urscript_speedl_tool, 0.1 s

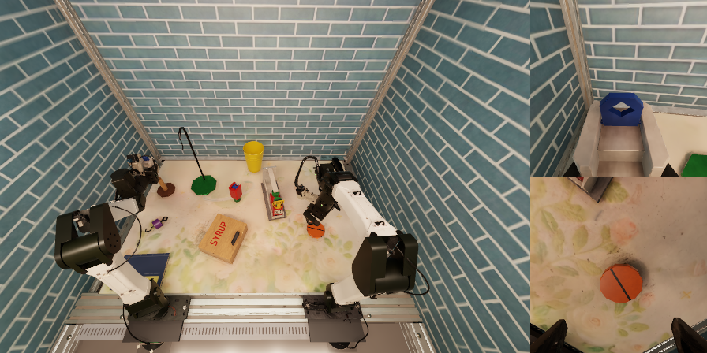R 212 662 355, -4 100 8, 69 -3 72, 96. L -523 613 569, -11 17 98, 99 -1 11, 46. Camera 801, 1 77 64, 100 -1 0

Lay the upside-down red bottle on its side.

speedl(in_tool([0.128, -0.015, -0.080, -0.03, 0.33, -0.05]), a=5) # right
rq_move(1) # right
speedl(in_tool([-0.026, 0.000, 0.004, 0.00, 0.00, 0.00]), a=5) # left
rq_move(161) # left
